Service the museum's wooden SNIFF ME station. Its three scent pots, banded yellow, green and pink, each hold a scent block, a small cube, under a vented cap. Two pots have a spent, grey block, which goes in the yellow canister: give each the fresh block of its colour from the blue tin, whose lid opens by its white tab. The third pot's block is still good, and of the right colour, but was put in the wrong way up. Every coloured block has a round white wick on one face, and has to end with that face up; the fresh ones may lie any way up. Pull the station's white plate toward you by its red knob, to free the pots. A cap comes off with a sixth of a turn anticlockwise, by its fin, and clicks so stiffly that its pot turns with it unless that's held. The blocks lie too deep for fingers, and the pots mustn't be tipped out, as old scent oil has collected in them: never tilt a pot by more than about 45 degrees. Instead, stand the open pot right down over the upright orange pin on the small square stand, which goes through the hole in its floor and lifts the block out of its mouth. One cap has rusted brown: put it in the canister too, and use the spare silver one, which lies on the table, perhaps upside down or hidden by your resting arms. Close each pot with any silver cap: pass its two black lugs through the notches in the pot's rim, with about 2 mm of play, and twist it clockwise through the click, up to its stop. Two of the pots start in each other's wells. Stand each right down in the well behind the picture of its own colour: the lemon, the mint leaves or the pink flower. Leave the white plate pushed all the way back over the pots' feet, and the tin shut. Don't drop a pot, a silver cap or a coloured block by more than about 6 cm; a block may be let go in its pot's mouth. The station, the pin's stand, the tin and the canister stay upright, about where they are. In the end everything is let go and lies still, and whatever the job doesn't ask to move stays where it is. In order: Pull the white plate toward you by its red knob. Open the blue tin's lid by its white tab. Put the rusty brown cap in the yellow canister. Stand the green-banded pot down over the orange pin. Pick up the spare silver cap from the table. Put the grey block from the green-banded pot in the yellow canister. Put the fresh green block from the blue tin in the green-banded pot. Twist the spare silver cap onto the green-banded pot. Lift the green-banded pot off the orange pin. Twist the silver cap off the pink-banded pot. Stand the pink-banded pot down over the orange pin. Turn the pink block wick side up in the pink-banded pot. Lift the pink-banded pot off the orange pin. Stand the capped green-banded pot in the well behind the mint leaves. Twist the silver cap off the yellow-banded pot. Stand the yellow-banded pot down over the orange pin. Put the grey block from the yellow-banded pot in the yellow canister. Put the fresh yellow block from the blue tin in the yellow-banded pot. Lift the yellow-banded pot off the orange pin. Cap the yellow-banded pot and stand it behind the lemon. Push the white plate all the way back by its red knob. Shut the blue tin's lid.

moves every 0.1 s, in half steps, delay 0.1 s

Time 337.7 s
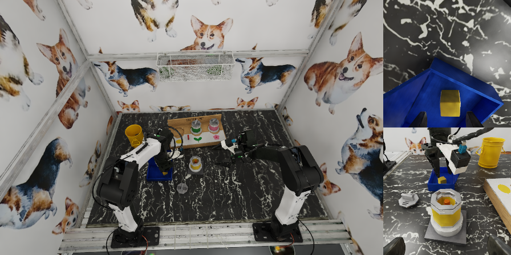C551 R524693359403521492492499600080 L462711351501600503551502414041

L496502493
L498500494
L499500496
hold
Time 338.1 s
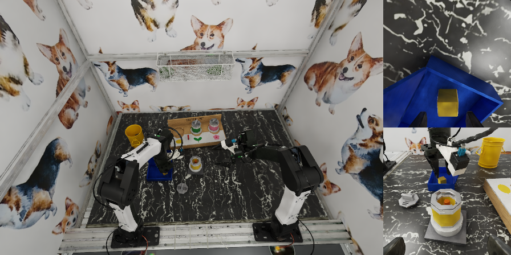C551 R524693359403521492492499600080 L461712350500600501551501414041

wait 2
L498508501500500500500
L499516504502500499500
L499524504
L501532504
L500534500
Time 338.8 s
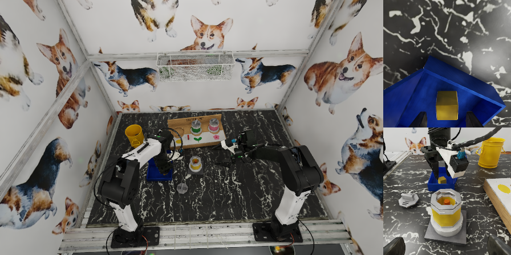C551 R524693359403521492492499600080 L461715350500600500551500414041

L499534498502500499500
L501522502
L502512506
L502506508
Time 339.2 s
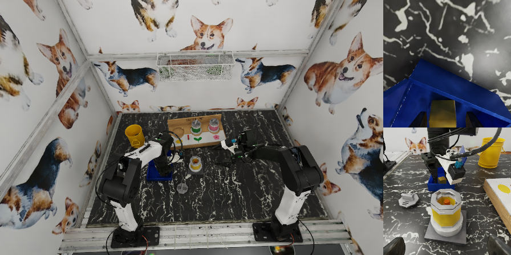C551 R524693359403521492492499600080 L460718349499600499551500414041

L502504506
L501504504502500499471
L501504502502500499471
L501504502500500500484
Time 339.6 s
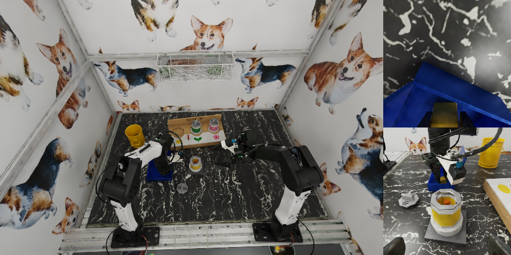C551 R524693359403521492492499600080 L461718349500600500551500414025

L501504502500500500490
L501504502502500499490
L501504502502500499490
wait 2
L496480489496500501490
L493454477490500503490
L494424483492498502490
L497394499501494502490
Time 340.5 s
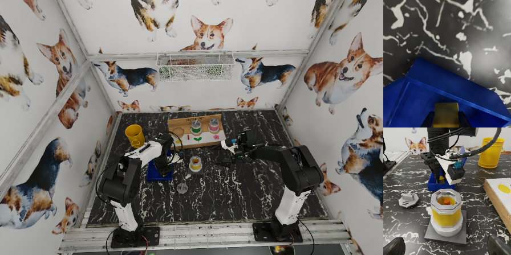C551 R524693359403521492492499600080 L460717348498600496551498414023

L499376530524482496490
L495370544541468495490
L470402518553448495490
L452434495559430495490
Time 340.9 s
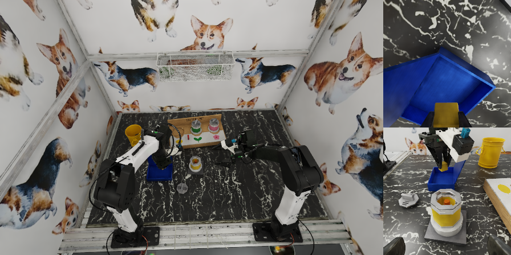C551 R524693359403521492492499600080 L460701352500599510561508421023

L434462473565418493490
L429470477570412494490
L430470491578410494490
L430466498582408494490
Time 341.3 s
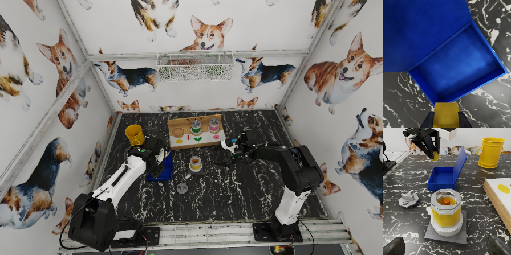C551 R524693359403521492492499600080 L448699342491593535585525455023

L429464496586408493490
L430462493588408492490
L429460489588408492490
L428460486588408492490
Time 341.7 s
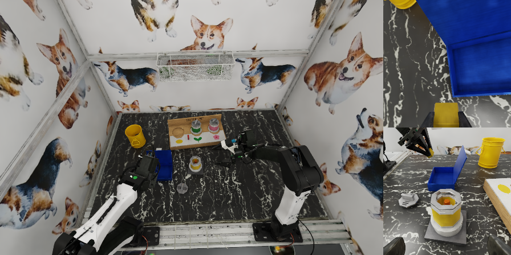C551 R524693359403521492492499600080 L438699336472577557595532503023

L429460481588408492490
L427460477590410494490
L438462484594412484490
L449464491599414474490
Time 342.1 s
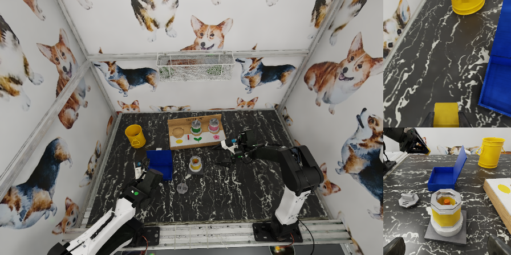C551 R524693359403521492492499600080 L430699331448556565585522548023

L461498498582432480490
L472536497560450489490
L480552496539470498490
L492544502531484498490
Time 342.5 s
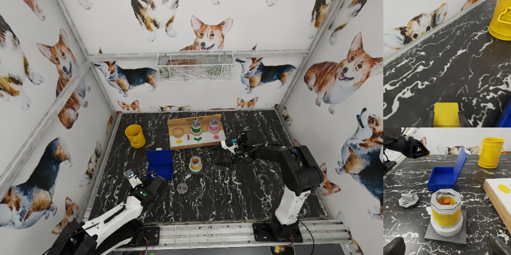C551 R524693359403521492492499600080 L424707328432544559568508573023

L502522514530492495490
L508510518528494495490
L511506520524496496490
L509510516520498498490
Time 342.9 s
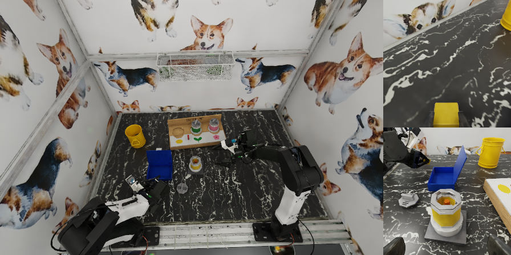C551 R524693359403521492492499600080 L424714329431542559566502575023

L505514509513498502490
L501514504508500506490
L502504506508500506490
L502496506509500503490
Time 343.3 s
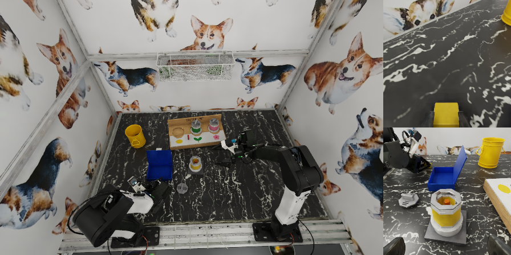C551 R524693359403521492492499600080 L424717329430540559565502576023

L503496503506500500490
L503496501
L503496501
L503496501
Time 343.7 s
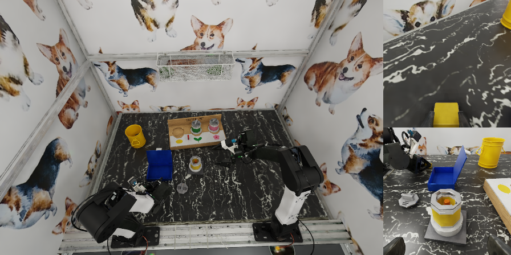C551 R524693359403521492492499600080 L424717329430539560565500576023

L503496501
L503496501
L503496501
L503496501
L500496500
L498496501
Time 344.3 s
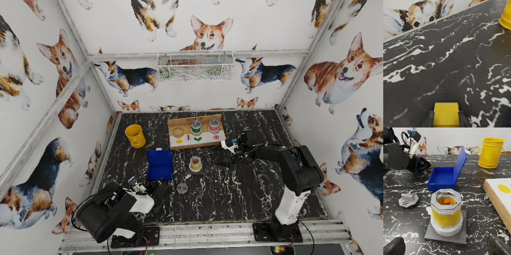C551 R524693359403521492492499600080 L425717330430539560566500576023

L498496501
L498496501
L498496501
L497496499
L497496499
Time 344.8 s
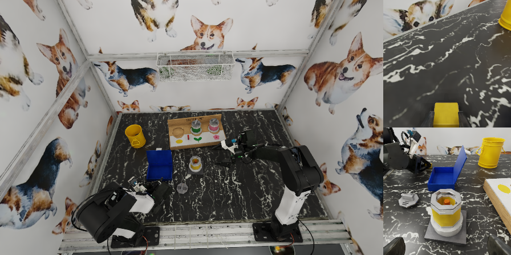C551 R524693359403521492492499600080 L425717330430538561565499576023

L497496499
L497496499
L497496499
L497496499
L497496499
L497496499
L497496499
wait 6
